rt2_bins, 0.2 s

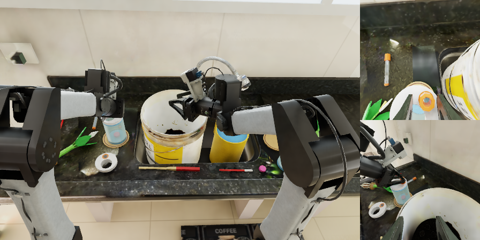R 427 -23 237, 57 79 -25, 80 -60 -7, 44. L 482 196 151, 71 -4 -71, -7 -100 -1, 34. Camera -120 6 702, 70 -6 -71, -4 -100 4

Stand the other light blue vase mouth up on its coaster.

0 122 105 127 123 138 112 115 122 135 145 127 126 132 161
